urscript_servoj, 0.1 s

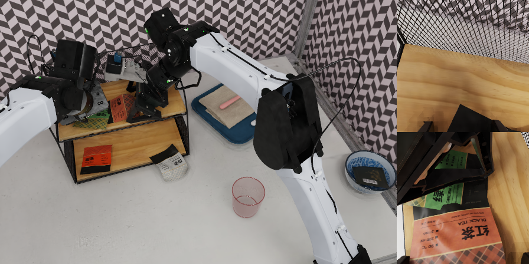R joints 23 134 131 -58 -34 -50, 474 1 177, 15 68 -72, 99 -15 7, 91. L joints -28 115 100 -35 -19 -33, 497 103 183, 69 -1 -72, 15 -98 15, 48. Camera -117 4 745, 63 -17 -76, -26 -96 0
servoj([0.4055, 2.3368, 2.2915, -1.0060, -0.5935, -0.8765]) # right
rq_move(2) # right
servoj([-0.4918, 2.0095, 1.7522, -0.6122, -0.3403, -0.5709]) # left
rq_move(120) # left

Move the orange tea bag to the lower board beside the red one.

servoj([0.4168, 2.3048, 2.2763, -0.9899, -0.5739, -0.8719]) # right
rq_move(0) # right
servoj([-0.4890, 2.0230, 1.7553, -0.6356, -0.3260, -0.5800]) # left
rq_move(121) # left
